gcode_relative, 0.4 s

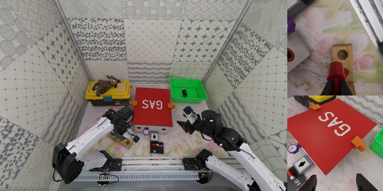R 192 -166 268, 66 50 -57, 66 -74 12, 59. L 141 172 143, -3 -19 -98, -83 56 -8, 15. Camera -132 80 886, 63 -2 -77, -1 -100 2

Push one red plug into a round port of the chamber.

T1 G91 G1 X-18.3 Y49.1 Z1.1 A1.4 B-12.0 C9.2 S59.7
T2 G91 G1 X7.5 Y-15.4 Z39.3 A-8.9 B6.7 C12.2 S0.0
